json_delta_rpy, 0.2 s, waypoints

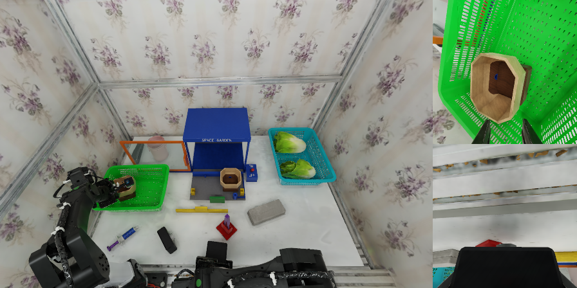R 61 22 70, 51 -6 -86, 12 99 0, 76. L 315 454 133, 54 2 -84, -77 -41 -50, 33. Camera -60 -4 860, 66 2 -75, 0 -100 -3

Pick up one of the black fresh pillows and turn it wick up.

{"right": {"position": {"x": -0.2, "y": 0.0, "z": -0.3}, "rotation": {"roll": 0.0, "pitch": 0.2, "yaw": -0.3}, "grip": 0.69}, "left": {"position": {"x": 0.7, "y": -25.7, "z": 39.8}, "rotation": {"roll": -0.2, "pitch": 0.5, "yaw": 0.4}, "grip": 0.35}}
